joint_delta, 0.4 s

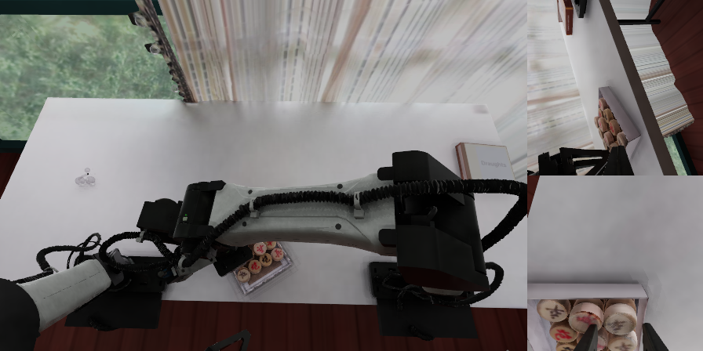R joints 83 119 92 -63 0 -40, 50 79 47, 0 -1 -100, 84 54 0, 34. L joints -142 108 56 -57 -61 -21, -105 42 65, 67 -59 -46, -34 31 -89, 0. Camera -38 2 614, 41 2 -91, 2 -100 -1

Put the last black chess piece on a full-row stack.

R496478531449500496499 L500500500500500500552
